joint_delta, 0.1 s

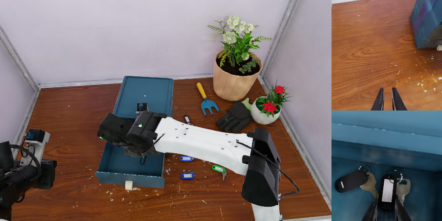R joints 65 111 104 -66 31 61, 272 38 175, 57 -2 -82, -5 -100 -1, 22. L joints 12 37 47 -56 17 17, 210 304 191, 70 -14 -70, -19 -98 0, 13. Camera -115 4 776, 65 -6 -76, -9 -100 0

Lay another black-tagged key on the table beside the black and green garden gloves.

R504495539470501491478 L500500500500500500499
